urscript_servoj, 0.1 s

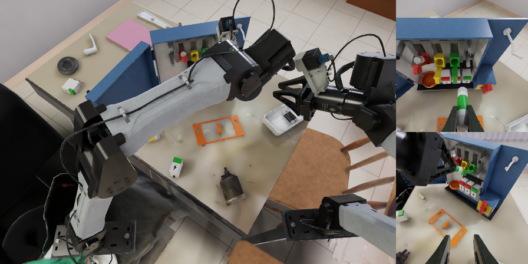R joints 3 58 45 -22 -42 -25, 287 -181 232, 57 71 -42, 78 -62 1, 30. L joints -59 120 120 -61 -47 -54, 361 -43 241, 80 9 -59, 14 -99 3, 13. Camera -60 53 693, 46 -5 -88, -6 -100 2
servoj([0.0604, 1.0050, 0.7926, -0.3879, -0.7373, -0.4390]) # right
rq_move(172) # right
servoj([-1.0275, 2.0898, 2.1003, -1.0579, -0.8258, -0.9509]) # left
rq_move(218) # left

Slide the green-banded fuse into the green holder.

servoj([-0.0006, 0.9326, 0.8480, -0.5185, -0.5826, -0.3789]) # right
rq_move(173) # right
servoj([-0.9911, 2.1013, 2.0877, -1.0347, -0.8637, -0.9169]) # left
rq_move(255) # left
